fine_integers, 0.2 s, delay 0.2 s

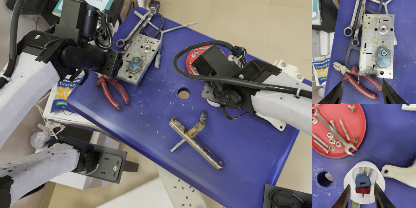R 272 -29 60, 36 4 -93, -12 -99 -9, 35. L 280 284 132, 44 -2 -90, -15 -99 -5, 57. Camera 24 35 663, 28 17 -95, 22 -97 -10
27183,-2890,5970,-30190,2104,-5503,3523,28019,28370,13249,-30341,2526,-7072,5744

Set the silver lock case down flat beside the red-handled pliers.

27548,-1631,8093,-29749,2105,-5785,3484,32185,23517,12046,-31141,2277,-4853,5845
